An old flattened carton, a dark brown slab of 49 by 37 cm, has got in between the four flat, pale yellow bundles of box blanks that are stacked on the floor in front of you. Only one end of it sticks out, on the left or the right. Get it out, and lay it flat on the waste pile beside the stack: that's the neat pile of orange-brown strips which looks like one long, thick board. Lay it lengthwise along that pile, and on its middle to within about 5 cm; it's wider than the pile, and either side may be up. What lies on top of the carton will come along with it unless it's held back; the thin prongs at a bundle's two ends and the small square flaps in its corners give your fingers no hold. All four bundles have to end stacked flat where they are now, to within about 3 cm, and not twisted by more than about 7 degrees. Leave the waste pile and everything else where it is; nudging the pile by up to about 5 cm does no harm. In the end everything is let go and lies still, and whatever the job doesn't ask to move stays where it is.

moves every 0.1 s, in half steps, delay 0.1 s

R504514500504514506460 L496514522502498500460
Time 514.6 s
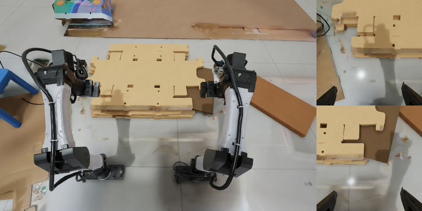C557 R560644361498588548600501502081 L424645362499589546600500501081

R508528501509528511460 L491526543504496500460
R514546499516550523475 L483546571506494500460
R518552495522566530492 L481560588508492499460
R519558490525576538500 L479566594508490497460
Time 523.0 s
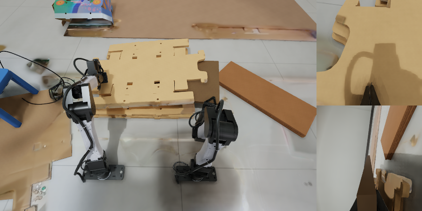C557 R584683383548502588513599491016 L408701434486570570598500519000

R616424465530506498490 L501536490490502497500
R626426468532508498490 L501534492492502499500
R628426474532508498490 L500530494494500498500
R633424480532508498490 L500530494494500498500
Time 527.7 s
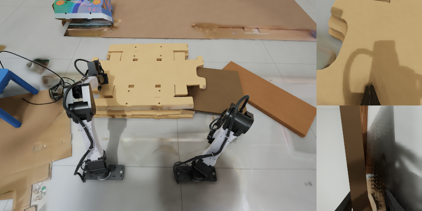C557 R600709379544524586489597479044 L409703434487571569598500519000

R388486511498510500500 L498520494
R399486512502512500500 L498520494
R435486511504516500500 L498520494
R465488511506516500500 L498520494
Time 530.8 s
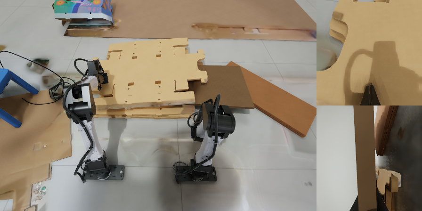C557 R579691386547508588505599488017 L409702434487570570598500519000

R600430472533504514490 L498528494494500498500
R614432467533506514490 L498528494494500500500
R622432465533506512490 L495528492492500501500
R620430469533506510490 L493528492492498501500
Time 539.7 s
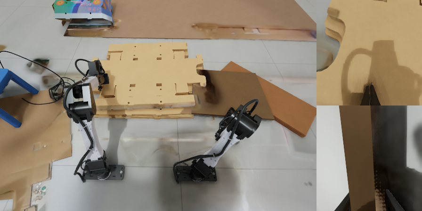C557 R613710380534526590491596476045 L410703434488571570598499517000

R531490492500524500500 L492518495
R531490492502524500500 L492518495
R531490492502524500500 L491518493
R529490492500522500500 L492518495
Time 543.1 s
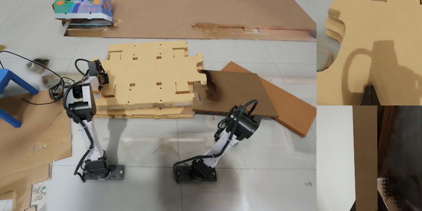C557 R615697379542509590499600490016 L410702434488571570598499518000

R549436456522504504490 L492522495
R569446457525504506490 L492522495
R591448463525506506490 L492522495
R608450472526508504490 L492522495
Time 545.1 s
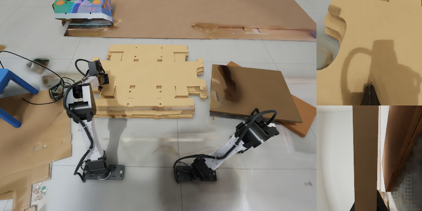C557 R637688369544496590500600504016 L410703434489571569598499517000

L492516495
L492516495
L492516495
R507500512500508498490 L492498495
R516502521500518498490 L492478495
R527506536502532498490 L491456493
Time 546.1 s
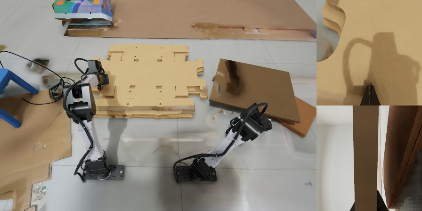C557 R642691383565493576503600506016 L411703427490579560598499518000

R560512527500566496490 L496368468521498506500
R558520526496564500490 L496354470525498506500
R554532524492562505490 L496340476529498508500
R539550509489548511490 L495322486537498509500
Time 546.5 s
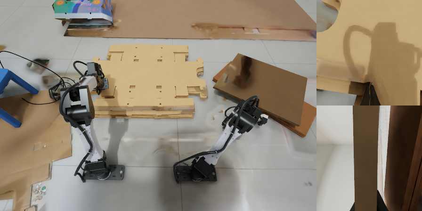C557 R650694390583493555505600505016 L413702416491584553598499518000

R524560496487534513490 L495312488541498509500
R513554489487520513490 L496322494539500509500
R508546493489510511490 L494336498537500507500
R502524500494504506490 L491356511535500507500
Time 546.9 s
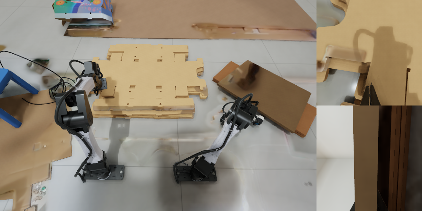C557 R653703389589502545499600498016 L414694410490583555598499518000

R498510506 L491368519535500507500
R498502506 L490372525537500507500
R499502508 L490374525537500507500
R496504506 L490372525537500507500
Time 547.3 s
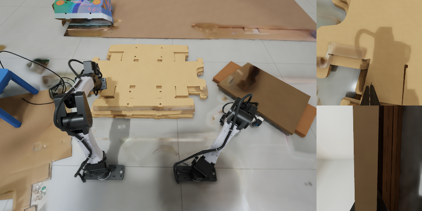C557 R653703388590502544499600498016 L414694410490584554598499518000

R496504506 L490370527537500507500
R496504506 L490378525535500507500
R496502506 L492398521529500506500
R498502504 L493426517520500504500
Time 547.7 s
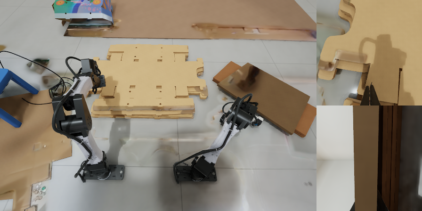C557 R653704389590502544498600498016 L413683412489577563598500518000

L497458508510500503500
L498486504
hold
hold
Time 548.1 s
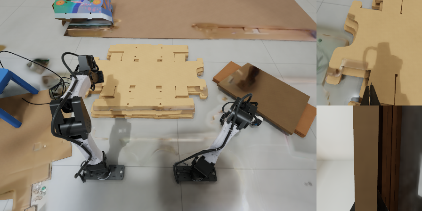C557 R653704389590503544498600498016 L413678413488573567598500518000

hold
R498502500498500506536
R498502500495500512536
R498500500491500517525
R498490498491500517500
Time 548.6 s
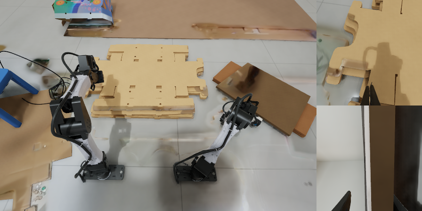C557 R653706390589510544491599495051 L413678413488573567598500518000

R500490496491500515500
R498496494491498515500
R487496483493498509500
R476490470
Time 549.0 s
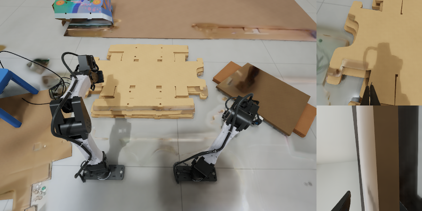C557 R652705389588519543482598493051 L412677413488573567598500518000

R456492449
R441496434494500500500
R432498429492500501500
R430496427490500503500
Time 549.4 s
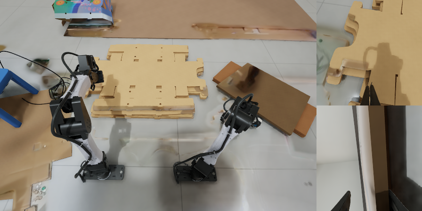C557 R645702383588518545482598494051 L412677413488573567598500518000

R445462438487500509500
R462428449485502515500
R475418458487502515500
R479430465489502511500
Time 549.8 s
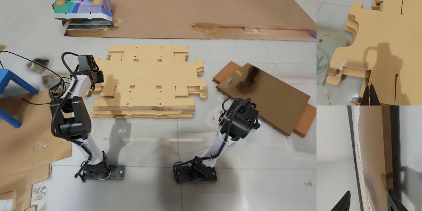C557 R638690377586527544475596490051 L412677413488573567598500518000

R486478475489502509500
R493502485492500505500
R497512490492500503500
R497516488492500501500
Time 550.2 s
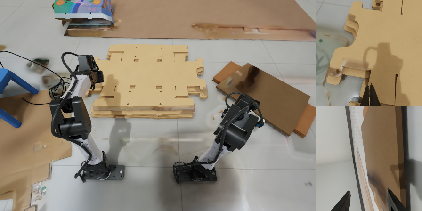C557 R637686375585530543472595489051 L412677413488573567598500518000

R497514490492500501500
R497514490492500501500
R497514490492500501500
R497512490492500501500
R497512490492500501500
R497510490494500500500
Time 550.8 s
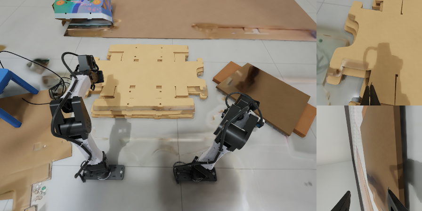C557 R637686375585531543472595488051 L412677413488573567598500518000

R497508492
R497510492
R500508494
R500506496
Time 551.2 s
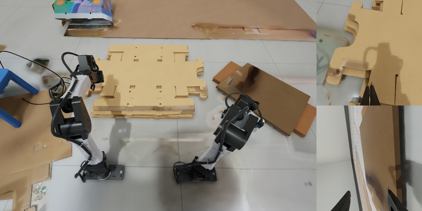C557 R636687374585531543472595486051 L412677413488573567598500518000

hold
hold
hold
hold
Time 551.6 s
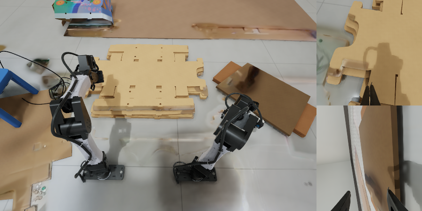C557 R636687374585532543472595486051 L412677413488573567598500518000

hold
hold
hold
hold
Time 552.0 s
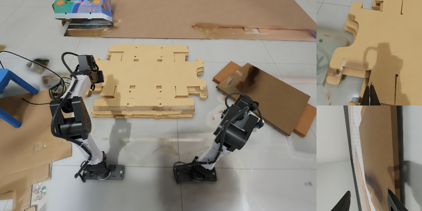C557 R636687374585532543472595486051 L412677413488573567598500518000

hold
hold
hold
hold
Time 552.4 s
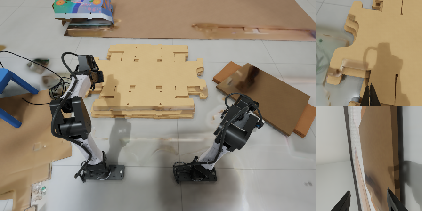C557 R636687374585532543472595486051 L412677413488573567598500518000

hold
hold
hold
hold
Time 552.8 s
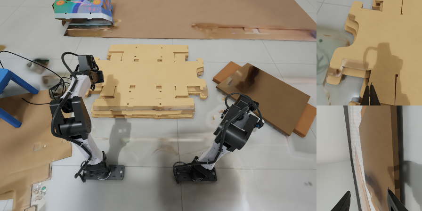C557 R636687374585532543472595486051 L412677413488573567598500518000

done
